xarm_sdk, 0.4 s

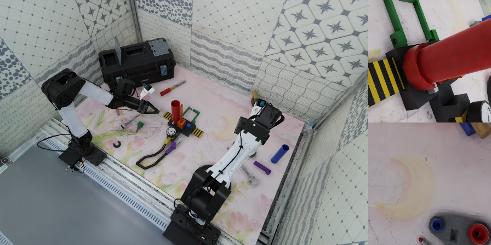R 392 -301 223, 59 26 -77, 23 -96 -15, 54. L 332 132 80, 38 -83 -40, -37 -53 76, 70. Camera -131 -339 964, 46 30 -84, 54 -84 0
right.set_servo_cartesian([391.7, -301.3, 223.4, -169.3, -38.5, 6.9])
right.set_gripper_position(507)
left.set_servo_cartesian([331.6, 131.9, 80.4, 117.4, -30.8, 9.8])
left.set_gripper_position(652)

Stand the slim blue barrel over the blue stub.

right.set_servo_cartesian([408.4, -357.9, 211.7, -171.4, -38.4, -2.0])
right.set_gripper_position(502)
left.set_gripper_position(658)
